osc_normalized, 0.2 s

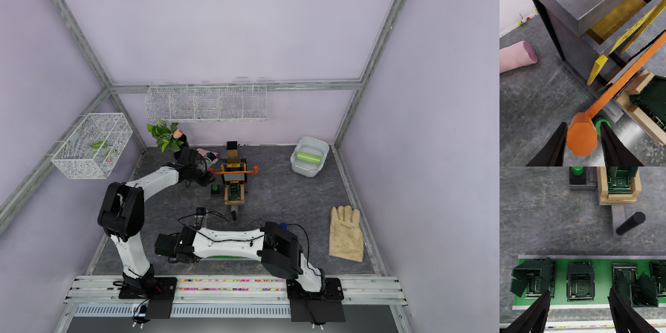R 153 94 129, 57 0 -82, 2 -100 1, 64. L 452 122 94, 45 -41 -79, -66 -75 1, 41. Camera -128 -87 884, 63 2 -77, 1 -100 -2

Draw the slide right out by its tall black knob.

[-0.007, 0.009, -0.005, 0.005, 0.011, 0.000, -0.38, 0.001, 0.002, 0.002, 0.000, 0.000, 0.000, 0.10]
